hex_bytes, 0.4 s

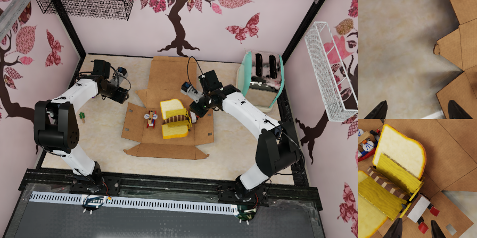R 79 771 501, -39 86 34, 60 -4 80, 33. L -261 813 599, 22 87 43, 88 1 -47, 69. Camera 915, 2 87 50, 100 -2 0

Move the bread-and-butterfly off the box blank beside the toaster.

8527E080F93780660CA6B7C15BB7F28C273F60E3B9
